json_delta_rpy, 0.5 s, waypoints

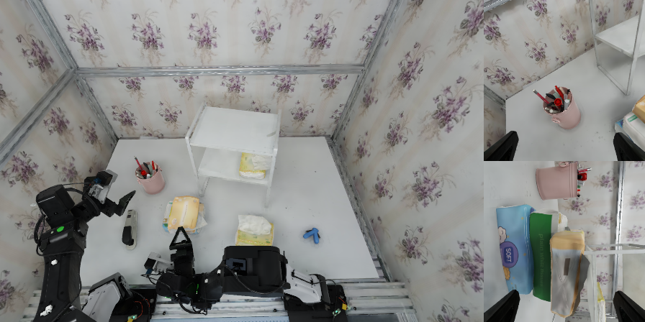R 176 132 95, 98 20 -7, 9 -7 99, 93. L 293 321 242, 88 -36 -32, -45 -83 -31, 93. Camera -133 -61 870, 64 -2 -77, -2 -100 1

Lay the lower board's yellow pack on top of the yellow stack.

{"right": {"position": {"x": -3.0, "y": -51.8, "z": 95.9}, "rotation": {"roll": 4.8, "pitch": 1.9, "yaw": 7.7}, "grip": 1.00}, "left": {"position": {"x": 0.0, "y": -0.1, "z": -0.1}, "rotation": {"roll": 0.0, "pitch": -0.1, "yaw": -0.1}}}
